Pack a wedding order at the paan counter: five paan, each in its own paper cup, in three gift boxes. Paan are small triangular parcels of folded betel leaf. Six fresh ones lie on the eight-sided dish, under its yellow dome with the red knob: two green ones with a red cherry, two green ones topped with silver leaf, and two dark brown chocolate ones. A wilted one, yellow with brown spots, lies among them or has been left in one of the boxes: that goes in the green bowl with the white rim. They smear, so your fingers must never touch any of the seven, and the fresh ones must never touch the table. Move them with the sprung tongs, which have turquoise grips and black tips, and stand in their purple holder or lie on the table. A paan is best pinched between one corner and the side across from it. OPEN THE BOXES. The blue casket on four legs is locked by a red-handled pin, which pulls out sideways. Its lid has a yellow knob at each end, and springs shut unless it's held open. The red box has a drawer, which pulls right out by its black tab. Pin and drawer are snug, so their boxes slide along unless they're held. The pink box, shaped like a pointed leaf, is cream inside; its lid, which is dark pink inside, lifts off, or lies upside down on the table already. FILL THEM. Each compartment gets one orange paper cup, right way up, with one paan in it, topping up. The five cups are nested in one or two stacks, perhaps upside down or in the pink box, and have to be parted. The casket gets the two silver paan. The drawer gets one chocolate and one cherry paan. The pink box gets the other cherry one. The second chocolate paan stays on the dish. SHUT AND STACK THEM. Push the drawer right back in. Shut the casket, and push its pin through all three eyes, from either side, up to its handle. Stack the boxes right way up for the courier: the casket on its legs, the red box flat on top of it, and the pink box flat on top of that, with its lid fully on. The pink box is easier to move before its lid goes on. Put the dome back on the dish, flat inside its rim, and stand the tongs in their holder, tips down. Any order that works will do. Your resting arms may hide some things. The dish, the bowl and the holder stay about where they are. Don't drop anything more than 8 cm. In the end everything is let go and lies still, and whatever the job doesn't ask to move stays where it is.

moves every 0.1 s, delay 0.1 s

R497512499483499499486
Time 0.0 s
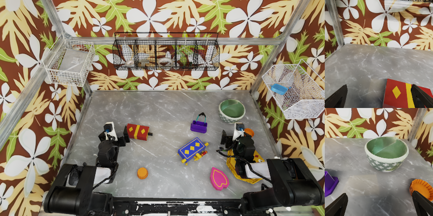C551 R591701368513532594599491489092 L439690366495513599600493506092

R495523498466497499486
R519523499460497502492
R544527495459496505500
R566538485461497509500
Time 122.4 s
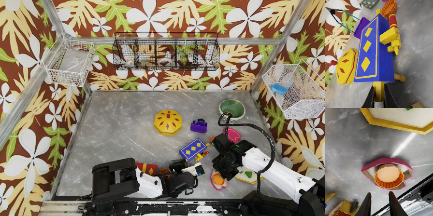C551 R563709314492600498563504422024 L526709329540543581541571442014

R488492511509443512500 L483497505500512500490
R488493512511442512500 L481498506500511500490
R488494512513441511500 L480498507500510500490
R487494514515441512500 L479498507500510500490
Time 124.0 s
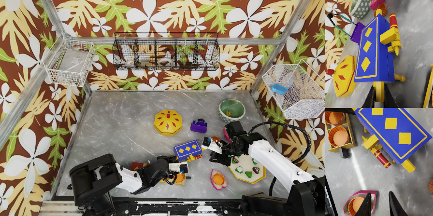C551 R555702329454588510529504595024 L516709333560544567524570432014

R485500516537450507500 L497501502
R486503513537452507500 L497501502
R488506508529461506500 L497501502
R490508503521470505500 L497501502
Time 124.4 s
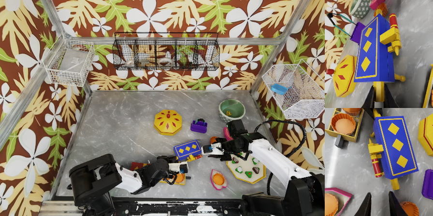C551 R553701335445582516486472595024 L516709333560544567524569432014

R492507500513481504500 L497501502
R494505498507489504500 L498501502
R494505497503493504500 L498501501
R495504497501496504500
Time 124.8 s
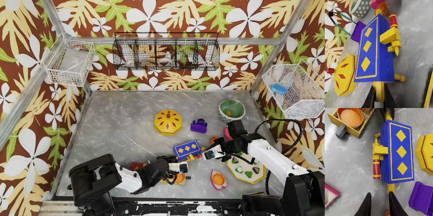C551 R552702336442580516469459586024 L515709333559544567525570433014

R495504497500497504500
R495504497499498504500
R496504497499498504500
R497503498499499503500
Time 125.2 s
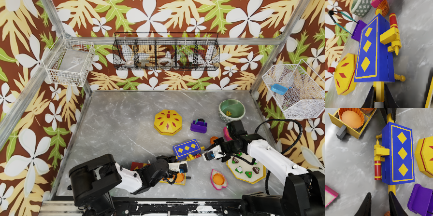C551 R551703335440578516468458585024 L515709333559544568525570433014

R498502499
hold
hold
hold
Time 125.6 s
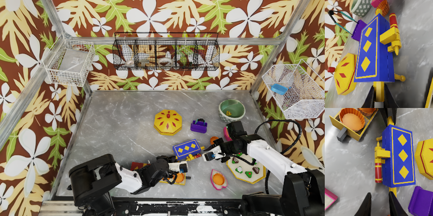C551 R550703335438577515468457585024 L515709333559544568525570433014

hold
R492508503501502499500
R484515507502504499500
R481520508502504499500
R482519511502504499500
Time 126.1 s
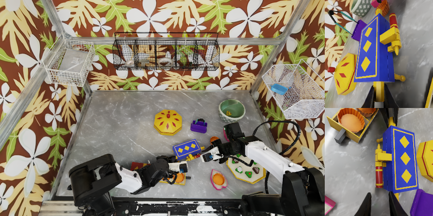C551 R547706335437577515468457585024 L515709333559544568525570433014

R487516511502504498500
R489515509501503498500
R493510506501503498500
R497506506502503498500
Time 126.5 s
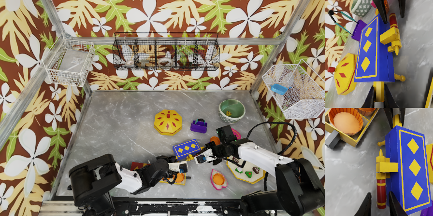C551 R543712335437577514468459585024 L515709333559544568525570433014

R500501506502503498500
R500500505502502498500
R501500504501502498492
R501500504501502498492
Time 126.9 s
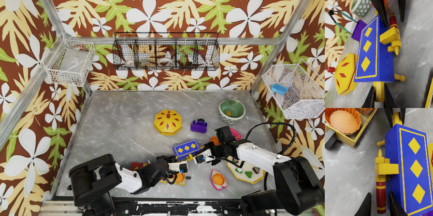C551 R542713336438577515469458585022 L515709333559544568525570433014

R501500503501502498487
R500500502501501498490
R500499501501500499493
R501499501501500499495
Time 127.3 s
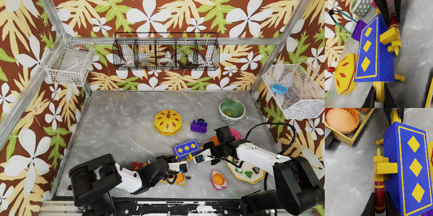C551 R542713336439577516470458586013 L515709333558544568525570433014

R501500501501500499495
hold
R504500501500500499505
R507500501500499499500
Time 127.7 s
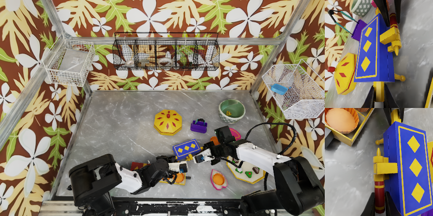C551 R542713336439577516470458586013 L515709333558544568525570433014

R513500503
R518500504
R523500505
R523500506
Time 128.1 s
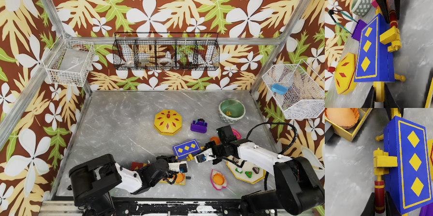C551 R545713337439578517470458585013 L515709333558544568525570433014

R522500505
R521500505499497501500
R521500506
R520500508499498501500
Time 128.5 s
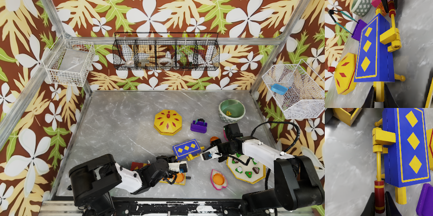C551 R553713340441579518470458586013 L515709333558544568525570433014

R511498504499497502500
R503496501500497503500
R498495498500497504500
R497496498500498504500
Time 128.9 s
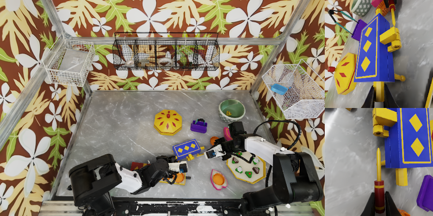C551 R557714342442580518469459586013 L515709333558544568525570433014

R497496499499498504500
R497496499499498504500
R498496499499499504500
R498496500500499504500
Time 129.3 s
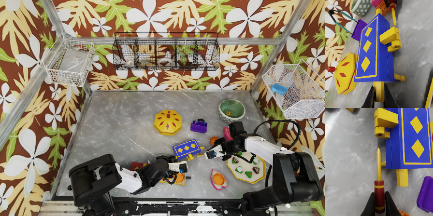C551 R557714342441579517469459586013 L515709333558544568525570433014

R498498500
R498499500
hold
hold
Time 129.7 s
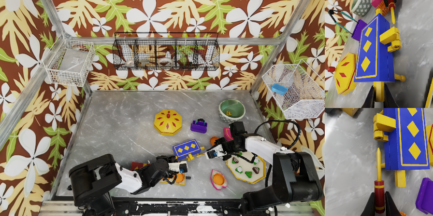C551 R556713342439577516469458585013 L515709333558544568525570433014

hold
hold
R501494500
R501488499
R501484497499501499500
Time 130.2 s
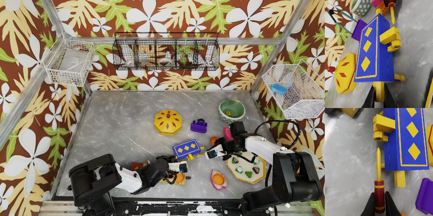C551 R556713342439577516469458585013 L515709333558544568525570433014

R501482495497502499500
R509471492490512498500
R517463490482521496500
R523469491477530496500
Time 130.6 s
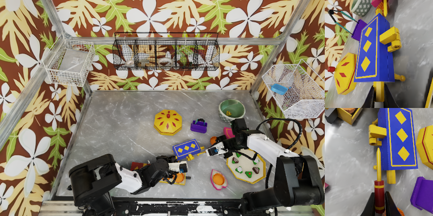C551 R557706342439578515473461588013 L515709333558544568525570433014

R526483490474534496500
R527522486471535497500
R527550487471535497500
R522565488476529497500
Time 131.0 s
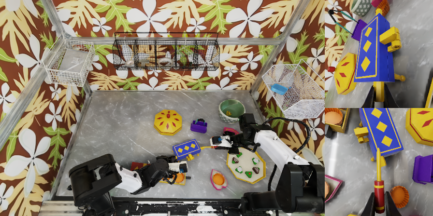C551 R564701341444581517501481598013 L515709333558544568525570433014

R518569491482522496500
R512550496491513496500
R508534499496507496500
R505518501500504496500
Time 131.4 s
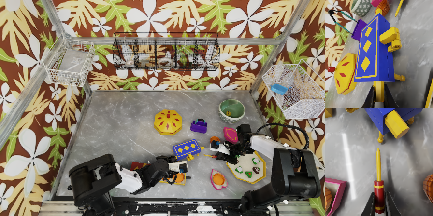C551 R567719337447585509520503598013 L515709333558544568525570433014

R504511499500503497500
R504508497499502497500
R504508495499502497500
R504508494498501497500
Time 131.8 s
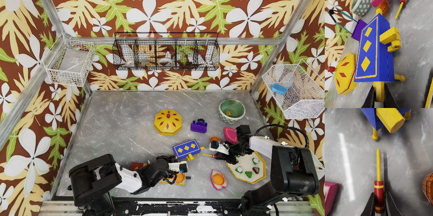C551 R568721338448585511522501598013 L515709333558544568525570433014

R504508494498501497500
R503506495498501498500
R502504497
R501502498
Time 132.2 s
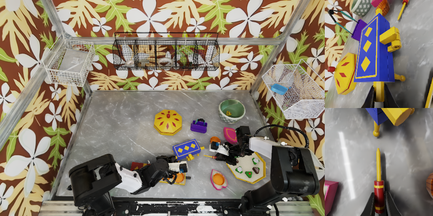C551 R568722337450586510522501597013 L515709333558544568525570433014

hold
hold
hold
hold
R500500499500500500515 L502496500489501497490
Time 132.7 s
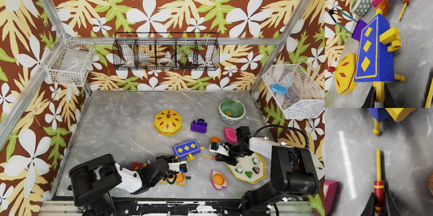C551 R569723337450586510523502597013 L515709333558544568525570433014

R500500499500500500515 L504492499478501493490
R500500499500500500510 L501490499472501491490
R500500498 L498491497469501490490
R502490500 L497492496469501489490
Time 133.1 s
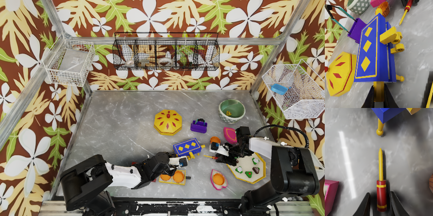C551 R569723337450586510523502597026 L515706335561552560528556423014

R504481501502499500500 L496492496469501490490
R506475500502498501500 L496493497469501490490
R507471499502498501500 L495494497468501490490
R510468498501498500500 L495497497467500490490
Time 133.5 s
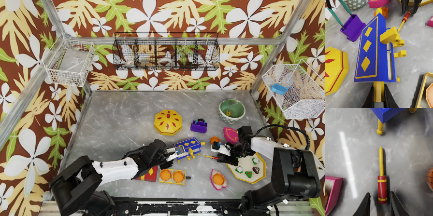C551 R570720336450586510524502597026 L514703337567560544533530410014

R512467495 L494500497466500491490
R508474502499495495500 L495497498467500490490
R504483508499493491500 L495493500468500490490
R500489512499491488500 L495494500468500489490
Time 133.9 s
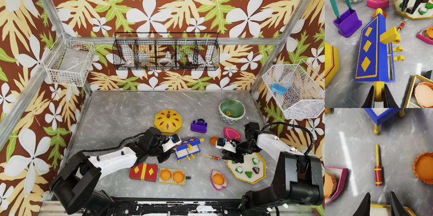C551 R574712337452587511525502597026 L513700340573563527535500406014

R499492513499490487500 L495494501468500489490
R500492515499490486500 L495494502468500489490
R500491517499490486500 L495494503468500489490
R500491518499490485500 L495495504468500489490
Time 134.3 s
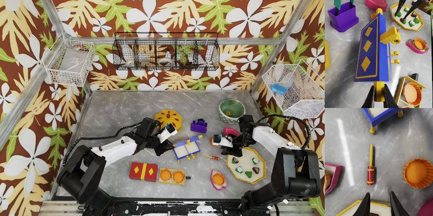C551 R574710342462592506515500599026 L512698344579560510534470411014

R500493517499490485500 L495495504468500489490
R501494517499490484500 L495496505468499489490
R501495517499490484500 L495496506468499489490
R501496518500490484495 L495497506468499489490
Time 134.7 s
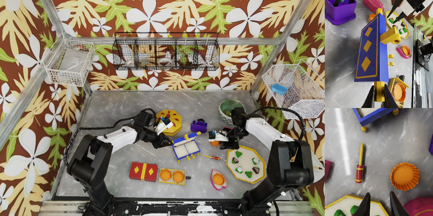C551 R573709349475597503506499600026 L510697347585552495530443424014

R501497518500489485495 L494498507469499489490
R501498518500489485500 L494499507469499489490
R501499519499489485500 L494500508469499489490
R498499520500489485500 L494501509469499490490
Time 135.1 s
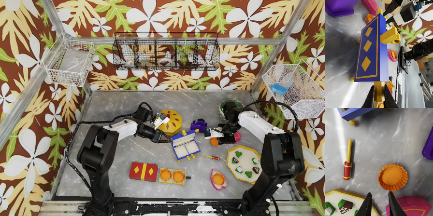C551 R572710355488599501497499600023 L509698351590539482523421443014

R496499520500489486500 L494502509469499490490
R498498513500491490500 L495503508476499492490
R501497506500494494500 L496504507483499495490
R502496501500496496500 L497502504490499497490
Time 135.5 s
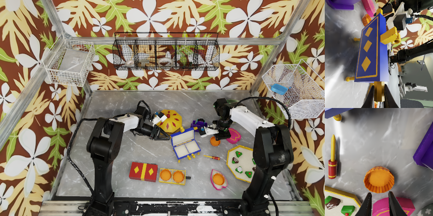C551 R571711361499600500489500599023 L508699355594524475515407466014

R501495500500497497500 L497500502494499499490
R500495500500497498500 L497500501496499500490
R500495500500497499500 L497500501496499500490
R499495501500497499500 L498500501496499500490
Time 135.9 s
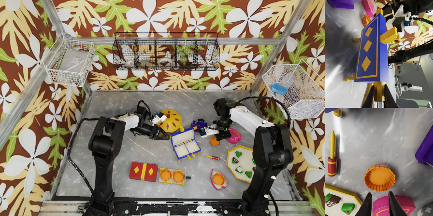C551 R572711361501600500488500599023 L508699356594522474514406469014

R498496501 L497500501496499500490
R498498501 L498500501496499500490
L498500501496499500490
L498500500
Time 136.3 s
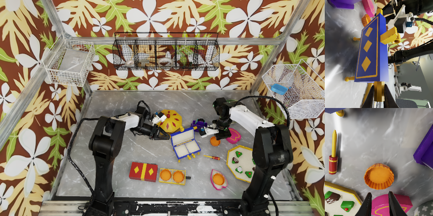C551 R572710361502600500486500599023 L508699356594522474513406470014

hold
hold
hold
hold
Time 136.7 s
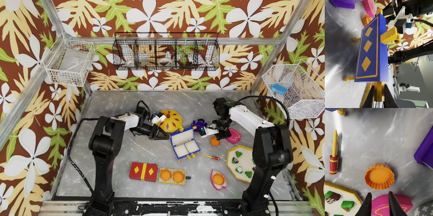C551 R572710361502600500486500599022 L507699356594521474514405472014

R500510503501495501500
R499520506503491501500
R499526505502491501500
R500529500501494500500
R500527498499497500500
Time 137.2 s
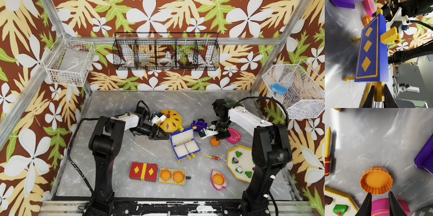C551 R571714362501600501479499598022 L507699356594521474514405472014

R501524496
R500517497
R500512497
R500507498
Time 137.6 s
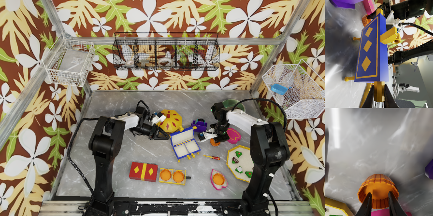C551 R571719361502600501478500597022 L507699356594521474514405472014

R500506498
R500506496
R501506496
R501506496
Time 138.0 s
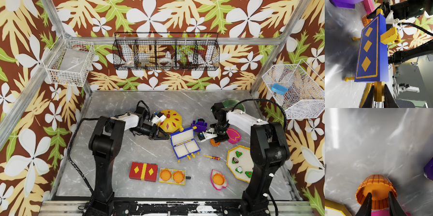C551 R571720362501600502478499597022 L507699356594521474514405472014

R500504498
R500502499499500500523
R500501500499500500523
R500500499499500500512
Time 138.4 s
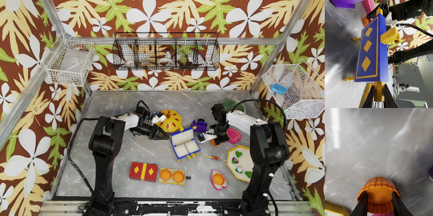C551 R571721361501600501477499597035 L507699356594521474514405472014

R500500499500500500507
R500500499500500500507
R500500499500500500507
R500500499500500500507
R500500499500500500507
R500500500500500500507
R500500500500500500507
R500494502502500501507
R500487504504500501507
R499485504505500501507
R499483505505500501507
R500481502505500501507
R501479499504500501507
R501472498499500500507
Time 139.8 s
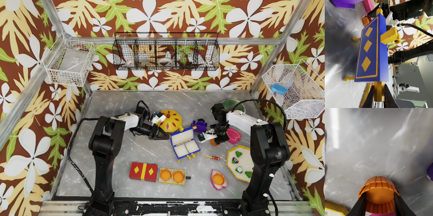C551 R571720361501600502477498597038 L507699356594521474514405472014

R501467497493501499507
R493466490496500499507
R486471479500500500507
R479479460499499500507
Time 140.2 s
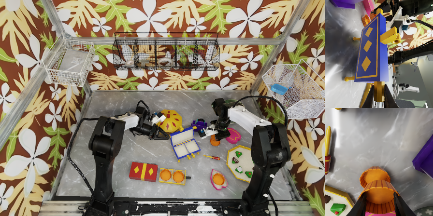C551 R570712362501600501476500597038 L507699356594521474514405472014

R473475455500500500507
R461473465502500500507
R452476471502500500507
R444485485501500500507
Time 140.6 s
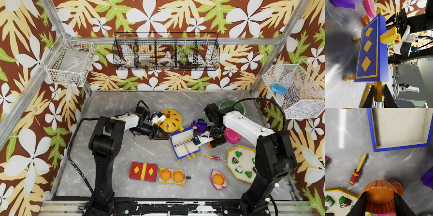C551 R559708349502600499470501595038 L507699356594521474514405472014

R441488500501501500507
R451491513502502501507
R463496514502502501507
R483496507501503500507
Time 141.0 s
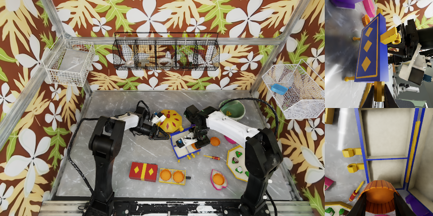C551 R540706348501600500465500593038 L507699356594521474514405472014

R493493504501503500507
R498491502501503500507
R499491502501503500507
R499492502502502500507
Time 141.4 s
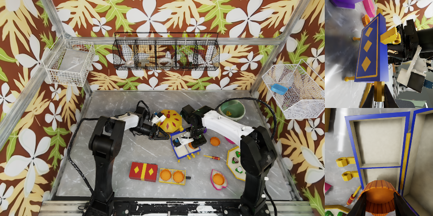C551 R538707349502600500466501594038 L507699356594521474514405472014

R498492503502502501507
R498493502502502501507
R499494502501501501507
R499496501501501500507
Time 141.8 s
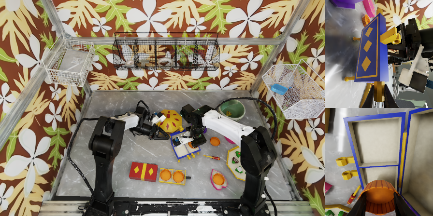C551 R538706350502600500467500594038 L507699356594521474514405472014

R500497500501500500507
R500498500501500500507
R500498500500500500507
R500499500500500500507
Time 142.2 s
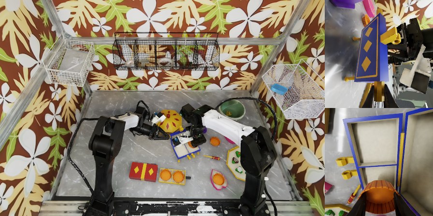C551 R537705350502600501468500595038 L507699356594521474514405472014

R500499500500500500507
R500499500501500501507
R500499500501500501507
R497505501501501500507
R495512502501502499507
R495515502501501499507
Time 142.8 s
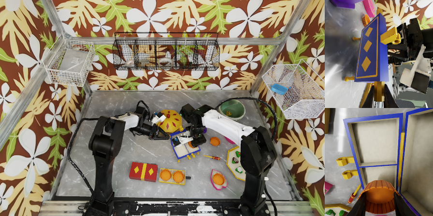C551 R537705350502600501468500595038 L507699356594521474514405472014

R497517501500500499507
R500520500499500498507
R501523498498500498507
R502524497498500498507
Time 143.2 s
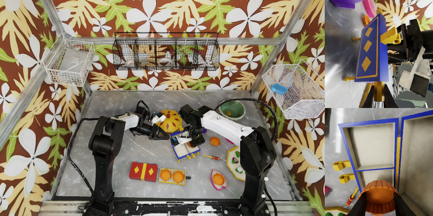C551 R536706350502600503468498595038 L507699356594521474514405472014

R502525496497500498507
R502521497497500498507
R501517498498500498507
R501515498498500498507
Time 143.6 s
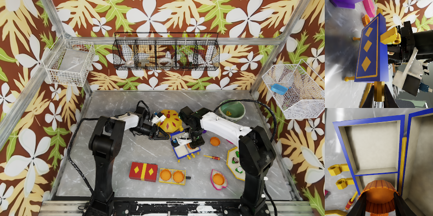C551 R536709350502600503468498595038 L507699356594521474514405472014

R502514497497500498507
R502515496497500498507
R502514496497500498507
R502512497497500498495
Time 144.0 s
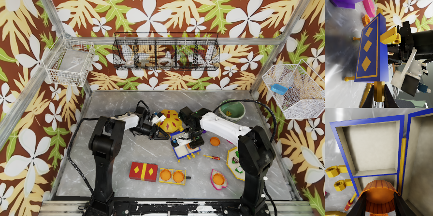C551 R536710350502600502468498595038 L507699356594521474514405472014

R501507499499500499495
R500502500500500500495
R500500500500500500495
R500499500500500500495
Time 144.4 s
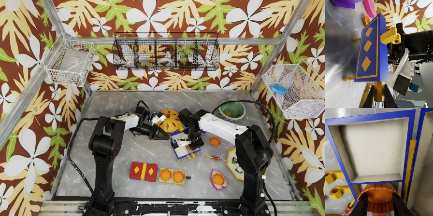C551 R536713350503600501468500595033 L507699356594521474514405472014

R500499500500500500495
R500500500500500500495
R500500500500500500495
R500500500500500500495
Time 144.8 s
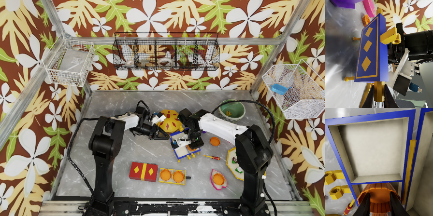C551 R536713350503600501468500595026 L507699356594521474514405472014

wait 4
R499493501502500501500
R498486502504500503500
R498484503504500503500
R498483503505500503500
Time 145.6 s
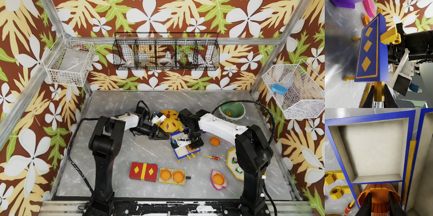C551 R536713350503600501468500595022 L507699356594521474514405472014

R500482500504500503500
R502481498502500502500
R502476498498500499500
R502470498494499496500
